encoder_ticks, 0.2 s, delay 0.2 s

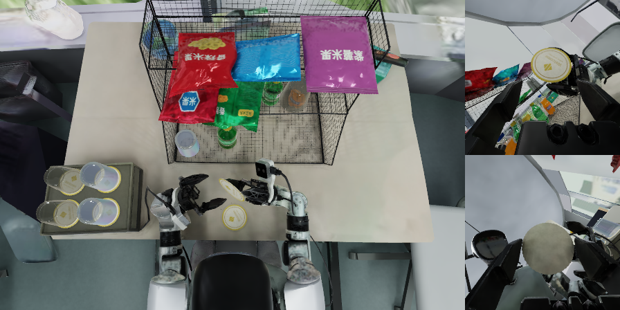R joints -25 -8 -7 3 83 74 55, 223 -5 215, 4 74 67, 38 61 -70, 78. L joints -15 10 6 2 -25 -50 -75, 224 47 190, 18 -87 46, -59 -47 -66, 81. Camera 136 -3 843, 26 0 -96, -3 -100 -1
1766,1957,1964,2078,2990,2891,2675,78,1879,2161,2119,2075,1763,1474,1193,81

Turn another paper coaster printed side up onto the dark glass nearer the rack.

1766,1942,1986,2085,3029,2879,2666,66,1864,2168,2081,2083,1760,1455,1209,82
